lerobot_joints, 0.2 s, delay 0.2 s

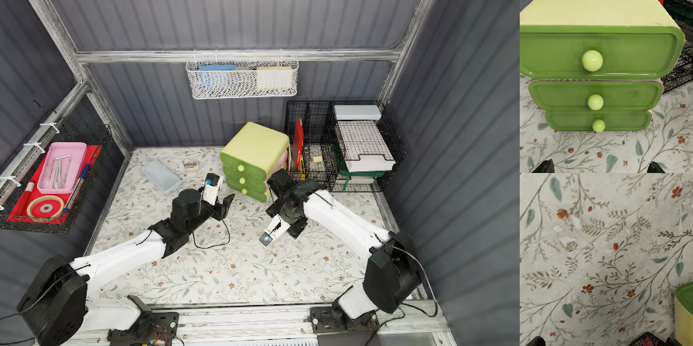R joints 31 86 72 -62 0 -102, 262 -133 141, 19 12 -98, 68 70 22, 76. L joints -37 78 42 16 -6 0, 350 59 198, 80 -49 -34, -53 -85 -1, 56. Camera -115 -48 877, 63 -2 -78, -3 -100 0
{"right_j1.pos": 31.1, "right_j2.pos": 86.3, "right_j3.pos": 71.6, "right_j4.pos": -61.7, "right_j5.pos": 0.4, "right_j6.pos": -102.3, "right_grip.pos": 84, "left_j1.pos": -37.3, "left_j2.pos": 78.1, "left_j3.pos": 42.3, "left_j4.pos": 15.8, "left_j5.pos": -5.6, "left_j6.pos": -0.1, "left_grip.pos": 62}

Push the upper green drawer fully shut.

{"right_j1.pos": 31.1, "right_j2.pos": 86.3, "right_j3.pos": 71.6, "right_j4.pos": -61.7, "right_j5.pos": 0.4, "right_j6.pos": -102.3, "right_grip.pos": 85, "left_j1.pos": -38.1, "left_j2.pos": 76.6, "left_j3.pos": 40.5, "left_j4.pos": 15.6, "left_j5.pos": -6.8, "left_j6.pos": -0.9, "left_grip.pos": 62}
